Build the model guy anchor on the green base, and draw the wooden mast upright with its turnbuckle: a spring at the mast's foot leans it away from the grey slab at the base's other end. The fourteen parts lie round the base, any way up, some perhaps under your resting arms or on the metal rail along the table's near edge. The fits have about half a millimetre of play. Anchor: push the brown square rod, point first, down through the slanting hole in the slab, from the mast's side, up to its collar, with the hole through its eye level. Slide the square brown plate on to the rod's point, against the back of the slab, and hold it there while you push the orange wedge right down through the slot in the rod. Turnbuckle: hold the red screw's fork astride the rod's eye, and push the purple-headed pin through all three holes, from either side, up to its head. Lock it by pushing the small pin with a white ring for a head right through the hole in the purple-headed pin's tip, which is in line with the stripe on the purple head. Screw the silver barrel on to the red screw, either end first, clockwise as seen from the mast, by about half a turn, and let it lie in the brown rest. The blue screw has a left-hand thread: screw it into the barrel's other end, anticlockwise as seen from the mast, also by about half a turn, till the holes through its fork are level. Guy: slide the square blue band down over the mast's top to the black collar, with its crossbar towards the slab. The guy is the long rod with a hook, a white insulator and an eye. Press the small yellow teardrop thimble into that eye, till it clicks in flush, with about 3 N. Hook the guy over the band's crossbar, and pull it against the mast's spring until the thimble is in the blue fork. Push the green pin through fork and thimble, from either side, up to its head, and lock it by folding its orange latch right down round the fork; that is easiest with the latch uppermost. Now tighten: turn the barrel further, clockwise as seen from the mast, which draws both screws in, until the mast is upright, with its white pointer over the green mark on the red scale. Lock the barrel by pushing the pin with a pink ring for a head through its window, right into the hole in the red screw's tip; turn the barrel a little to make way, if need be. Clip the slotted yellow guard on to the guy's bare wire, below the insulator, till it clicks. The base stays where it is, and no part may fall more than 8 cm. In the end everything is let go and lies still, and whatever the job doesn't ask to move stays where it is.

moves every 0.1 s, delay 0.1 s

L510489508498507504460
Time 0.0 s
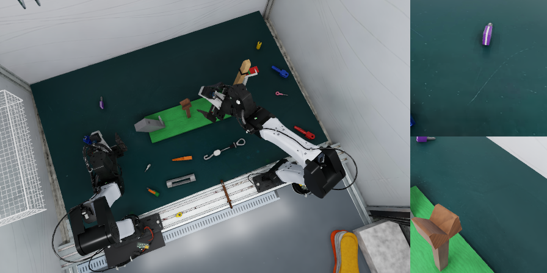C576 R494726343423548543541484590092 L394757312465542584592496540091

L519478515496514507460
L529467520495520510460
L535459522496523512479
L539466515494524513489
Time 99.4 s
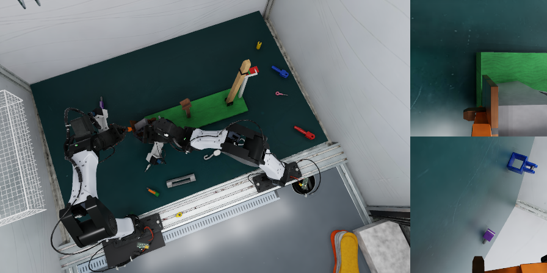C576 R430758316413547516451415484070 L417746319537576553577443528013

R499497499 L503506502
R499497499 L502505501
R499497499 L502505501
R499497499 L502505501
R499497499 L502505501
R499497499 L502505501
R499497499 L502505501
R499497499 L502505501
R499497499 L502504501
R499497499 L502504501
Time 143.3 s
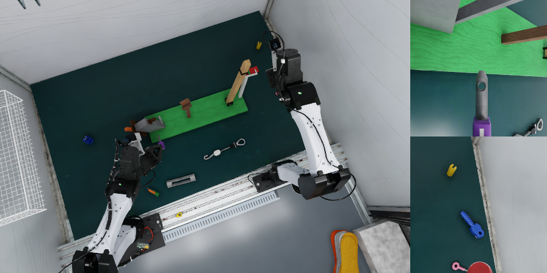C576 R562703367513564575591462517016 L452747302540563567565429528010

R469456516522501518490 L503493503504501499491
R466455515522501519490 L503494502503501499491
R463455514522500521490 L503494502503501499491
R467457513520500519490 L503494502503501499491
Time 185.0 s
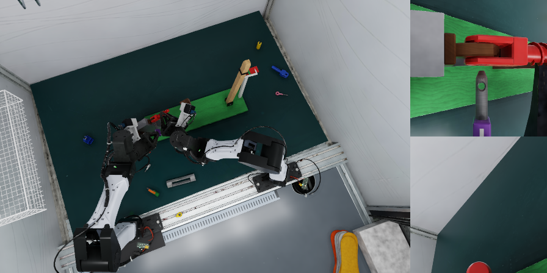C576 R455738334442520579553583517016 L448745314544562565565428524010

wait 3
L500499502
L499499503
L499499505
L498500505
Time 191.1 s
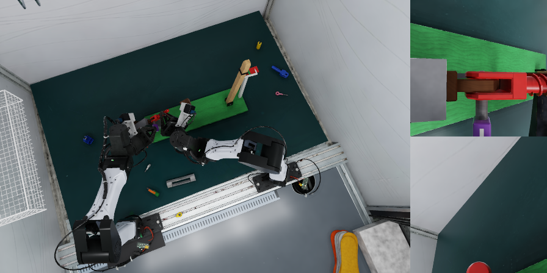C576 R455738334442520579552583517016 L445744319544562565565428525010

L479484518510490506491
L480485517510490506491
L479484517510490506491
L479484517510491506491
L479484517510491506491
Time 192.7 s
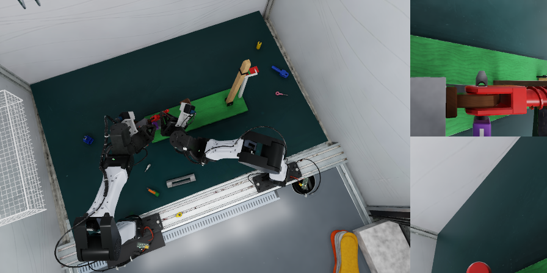C576 R455738334442520579553583517016 L445745321541561568566429524010

L479485516508490505491
L482485517509491505491
L485486518509492505491
L486486519510493504491
L486486517509493504491
L487486515508493504491
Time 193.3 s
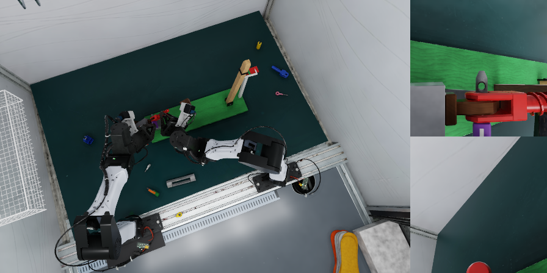C576 R455738334442520579553583517016 L445745322540561569566429524010

L487486515508493504491
L487486515508493504491
L487486515508493504491
L487486515508493504491
L487486515508493504491
L487486515508493503491
R501501501498499504490 L493493508504496502491
R502503503497499508490 L499500501500499501491
R502503503497499508537 L498500501501499501527
R502502502498499507537 L498500501501499501527
R501501502499500505528 L498501501500499501520
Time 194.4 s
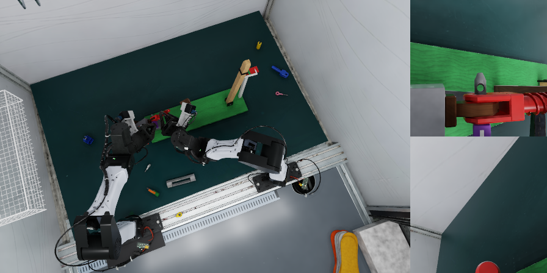C576 R455738334440519578549586516037 L444744323539560570567429523025

R502504502 L500506496
R503506503 L501507495497500499500
R504507503 L501507495497500499500
R504508503 L501507495497500499500
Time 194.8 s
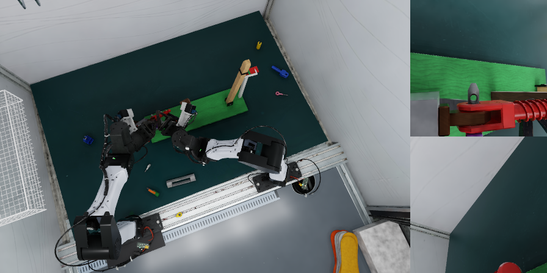C576 R454737334439517577545588517052 L444743324539559571567429522035

R509507496 L496500486497500499500
R515506489 L491493478497500499500
R520503482 L489492469495502501494
R521496479 L490495463494504503494
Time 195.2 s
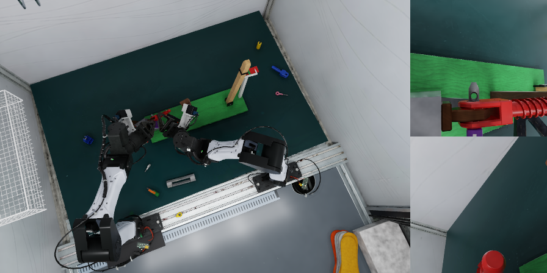C576 R456739332438519577547587516052 L442740323538558573567429522034

R523481487502503501500 L501512459488511507500
R526471496505503499500 L508527456483516511500
R522478503504504498500 L510528463483514509500
R522480505506504495500 L509526462483515510500
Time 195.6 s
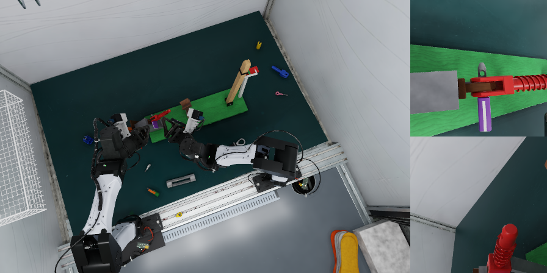C576 R461730326437514576543588519052 L439738316536563568575436520030

R522487505506504492500 L508525460483517512500
R522493505506504490500 L506525457482519514500
R520493505505503491500 L505526455481521516500
R514500505503503492500 L504527453480522516500
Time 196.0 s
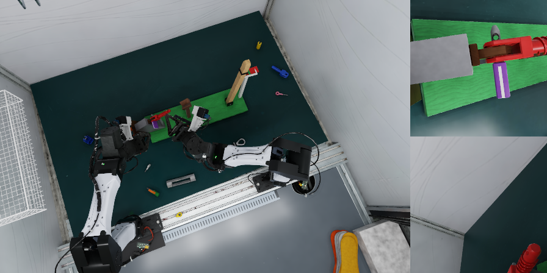C576 R466721326437510577543587524052 L439741310536574558585448514030

R510508505502503492500 L503527453479522517500
R508514505501503493500 L502527453478522517500
R507514505501503494500 L501525453478523516500
R507513505500503494500 L499523454478523516500
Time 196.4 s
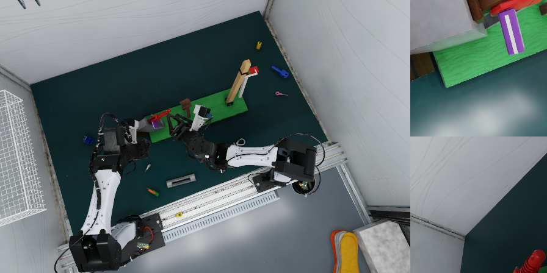C576 R467719326437509577544586525052 L440744304531585543594465501030

R506512506500503495500 L498522455478523516500
R506511505500503495500 L498521457479523516500
R506511505500503495500 L497521458479522516500
R506510505500503495500 L496521461479522517500
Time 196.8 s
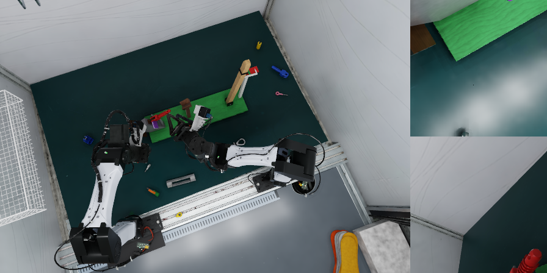C576 R467720326438510577545586525052 L439748299523594527597481484030

R506510505500503495500 L495521463479522517500
R506510505500503496500 L495521467479521517500
R506509505500503496500 L495519468480519516500
R506509505500503496500 L495516470482515513500
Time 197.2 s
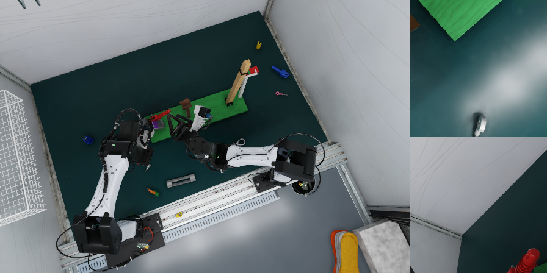C576 R467720326438510577546585525052 L439752296510599513594495465030

R506509505500503496500 L495514472484513511500
R506509505501503496500 L495513473485511511500
R506509505500503496500 L497513474485510510500
R505509505500502496500 L498512475486509509500
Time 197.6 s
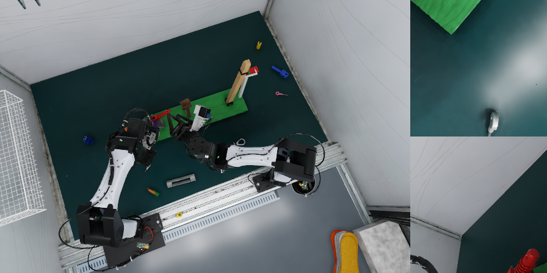C576 R467720326438510578546585525052 L438755295500600507588503453030

R504509505500502497500 L497511475486508508500
R504508505500502497500 L497508475487505505500
R504508504500502497500 L497506475488503504500
R504508504500502497500 L498505475488501502500
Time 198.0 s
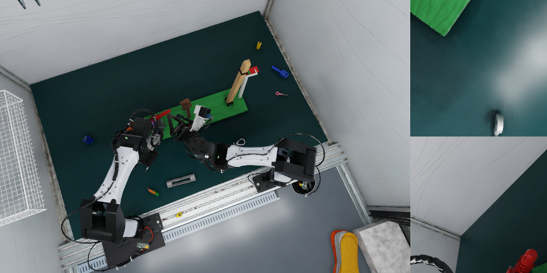C576 R468720326438511578546585525052 L438758295495600504585507447030

R504508504500502497500 L499505475488501502500
R504508505500502497500 L500504475488501501500
R504508505500502497500 L500505474488500501500
R504508504500502497500 L500505474488500501500
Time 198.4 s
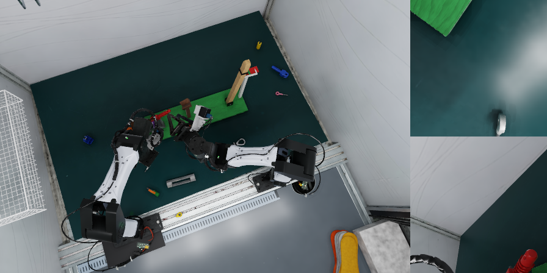C576 R468720326438511578546585525052 L438757295494600505584507447030

R504508504500501497500 L500505474488500501500
R504508503500501497500 L500505474488500501500
R503507503500501497500 L500505474488500501500
R503506503 L500505474488500501500
R502506503 L500505476489500501500
R502506503 L500504480491500501500
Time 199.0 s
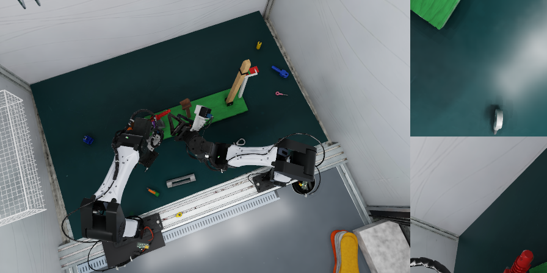C576 R468721326439511578547585525052 L438758294494600501584506446030

R502506503 L499503484493500501500
R502506503 L499503487495499501500
R502506503 L499503488495499501500
R502505502 L499503489496499501500
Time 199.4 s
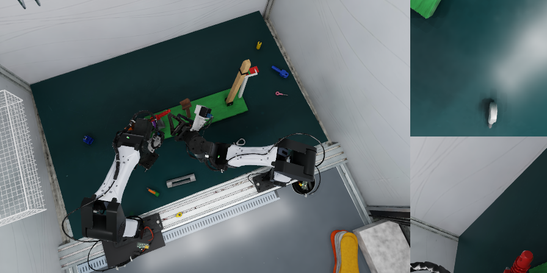C576 R468721326439511578547585525052 L438758292493600498584505445030

R502505502 L499503489496499500500
R501504501 L499503489496499500500
R501503501 L499503489496499500500
R500503500 L498503489496499501500
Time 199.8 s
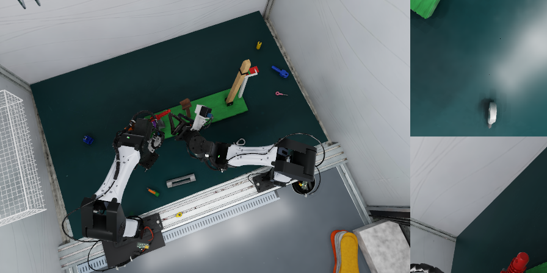C576 R469722327439512579548584525052 L438758292493600498584505445030

R500503500 L498503489496499501500
R500503500 L498503489496499501500
R500503500 L499502490496499500500
R500503500 L499503490496499500500
R500503500 L499502492497499500500
R500503500 L499502493
R500502500 L499501494
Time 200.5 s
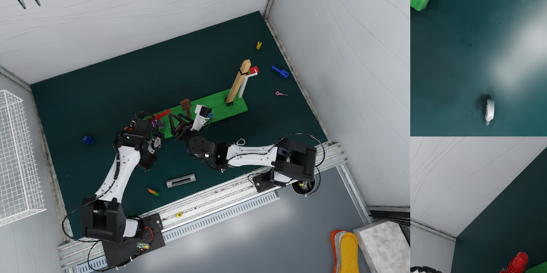C576 R469722327439512579548584525052 L438758291493600497584504445030

R500502500 L499501494
L499501495
L499501495
L500510492497501500500
L501518489497502499500
L501523488497503499500
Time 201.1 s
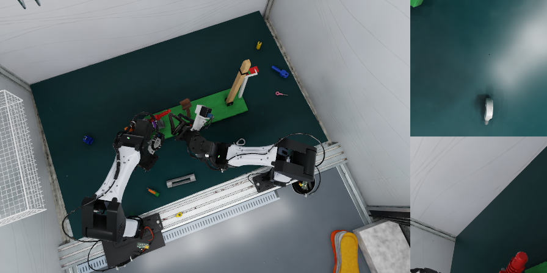C576 R469722327439512579548584525052 L438760289493600495584503445030

L502520493498503499500
L503515499
L503514502
L502513501
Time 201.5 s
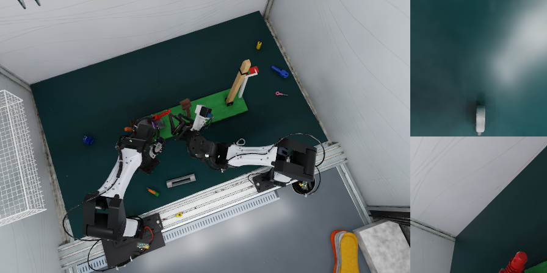C576 R469722327439512579548584525052 L438765286492599492583502444030

L501513500
L501511500
L501510500
L500511500
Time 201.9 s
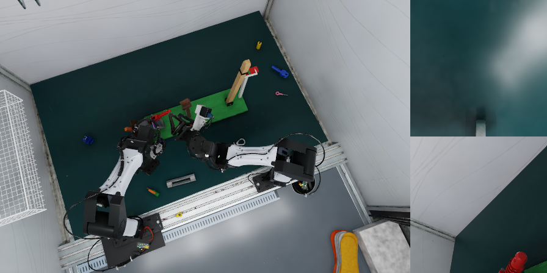C576 R469722327439512579549584524052 L438768287492599493583502444030

L500510499
L500508499
L501505500
L501504500
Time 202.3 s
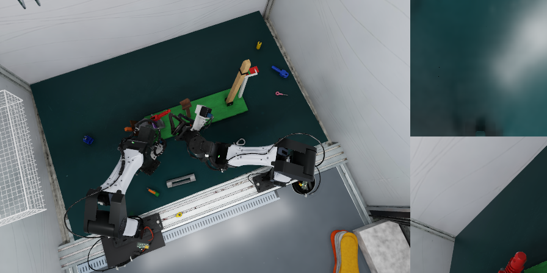C576 R469722327440512579549584524052 L438770286492599493582502443030

L501503499
L501503499
L501503498
L500503498
L500503498
L500503498
L501503498
L501503498
L501503498
L501502499
L501502498
L501502498
L501502498
L501502498
L501502498
hold
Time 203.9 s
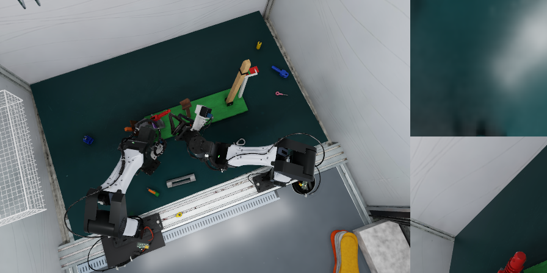C576 R469722327440512579549584524052 L438771286493599493582502443030

hold
hold
hold
L500500503501499499500
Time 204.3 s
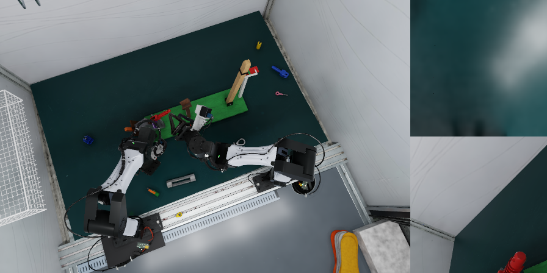C576 R469722327440512579549584524052 L438771286493600493582501443030

L500500506
L500500505
L500499505
L499498503
L499498501
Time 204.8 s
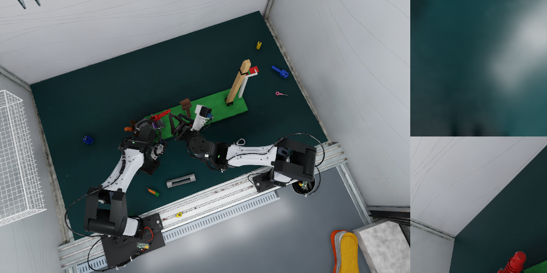C576 R469722327440512579549584524052 L438772286494600493582501443030

L499498501
L499498501
L499498501
L499498501
L499498501
L499498501
L499498501
L499498501
L499498501
L499498501
L500498501
L500498501
L500498501
L500498501
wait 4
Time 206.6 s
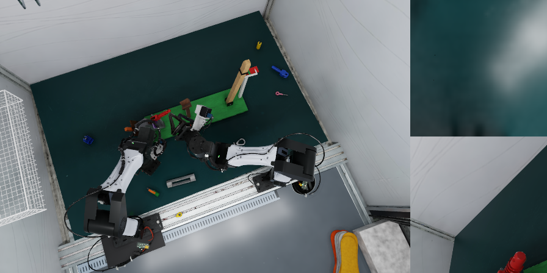C576 R469722327440512579549584524052 L438772287494600493582501443030

hold
L500500501
L500499503500501501500
L501499503
L501499504
L501499503
L500499504
L501499504
L501499503
L501499503
L501499503
L501499504
L501499504
L500499504
L501499503
L501499504
L501499503
L501499503
L501499503
L501499504
L500499504
L500499503
L501499503
L501499503
L501499503
L501499503
L501499503
L501499503
L501499504
L500499504
L500499503
hold
L500500501500501500470
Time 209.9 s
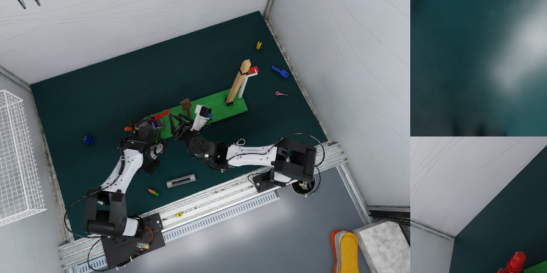C576 R469722327440512579549584524052 L438771287494600494582501443030

L500500501500501500470
L500500501500501500489
L501500501500501500495
L501500501500501500495
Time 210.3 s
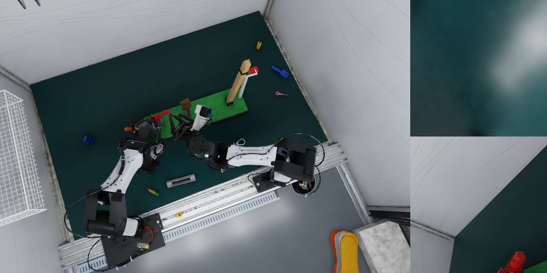C576 R469722327440512579549584524052 L438771287494600494582501443006

L501500501500500500495
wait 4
L500486501
L500471501
L499470500501493500495
L498476496502485500495
L497487490501478499495
